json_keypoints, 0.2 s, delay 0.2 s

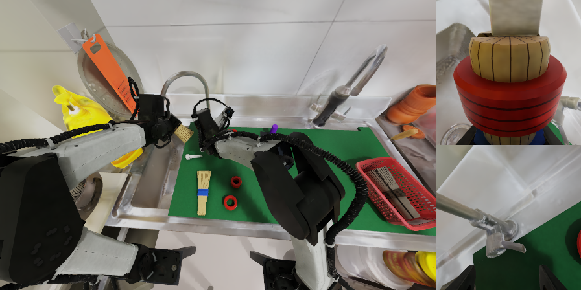R 504 66 81, 85 7 -53, -30 -75 -58, 59. L 469 231 110, 71 5 -70, 57 -62 54, 47. Camera 78 -2 556, 55 7 -83, 7 -100 -3
{"right": {"points": [402.1, 57.8, 144.0, 515.7, 96.0, 103.9, 491.6, 36.2, 57.4]}, "left": {"points": [383.6, 224.4, 193.7, 488.4, 210.3, 127.9, 450.1, 251.6, 91.9]}}

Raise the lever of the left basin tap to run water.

{"right": {"points": [402.8, 58.3, 145.4, 517.1, 97.2, 107.7, 493.7, 37.5, 60.0]}, "left": {"points": [384.0, 225.1, 194.2, 476.1, 226.9, 116.6, 464.2, 239.6, 105.5]}}
